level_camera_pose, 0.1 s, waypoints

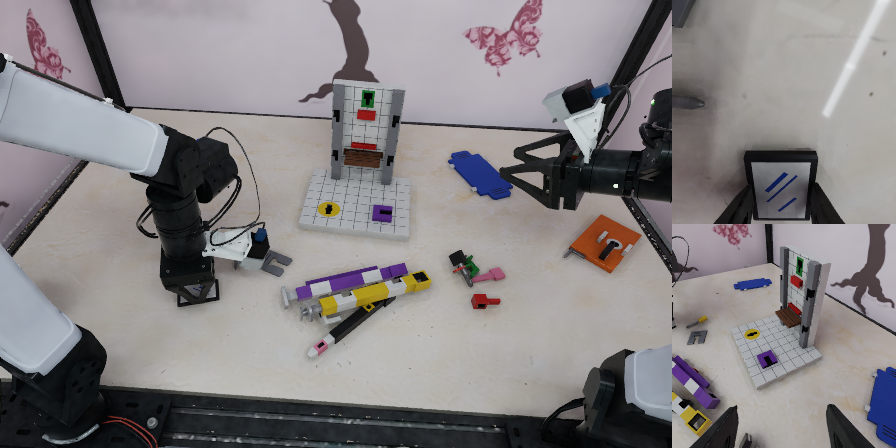R 266 350 498, -76 31 56, 59 0 81, 59. L -197 528 406, -2 100 -2, 25 -1 -97, 39. Camera 543, 2 69 72, 100 -3 0
R567587375424531556559500581059 L451632351498600498525499403039

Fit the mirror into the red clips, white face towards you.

R567588375424531557559500580059 L451623354499600501525501403000
